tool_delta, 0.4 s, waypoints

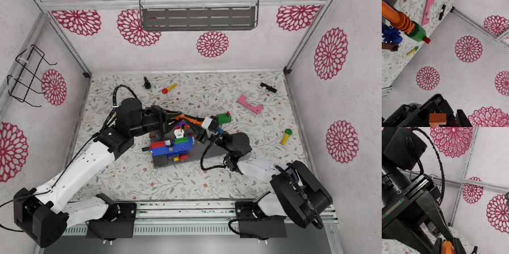R -21 591 319, -85 -33 40, 49 -23 84, 9. L -53 616 342, 84 34 43, 1 -79 61, 21. Camera 905, -1 90 44, 100 2 0

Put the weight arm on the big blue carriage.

R500500500500499499515 L500500500500500501479
